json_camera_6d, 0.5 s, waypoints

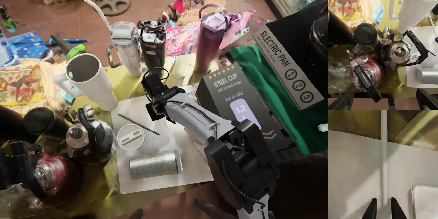R -18 1 718, -12 9 99, 91 -40 14, 22. L -303 91 354, -8 -10 99, 98 -16 6, 92. Camera 680, -2 -38 -92
{"right": {"position": [-0.018, 0.001, 0.718], "rotation": [-0.404, -0.914, 0.033, 0.907, -0.396, 0.143], "gripper": 0.022}, "left": {"position": [-0.303, 0.091, 0.354], "rotation": [-0.157, -0.982, -0.110, 0.985, -0.164, 0.060], "gripper": 0.092}}

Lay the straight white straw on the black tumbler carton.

{"right": {"position": [-0.019, -0.003, 0.708], "rotation": [-0.403, -0.914, 0.041, 0.908, -0.394, 0.140], "gripper": 0.000}, "left": {"position": [-0.303, 0.091, 0.354], "rotation": [-0.157, -0.982, -0.110, 0.985, -0.164, 0.060], "gripper": 0.092}}
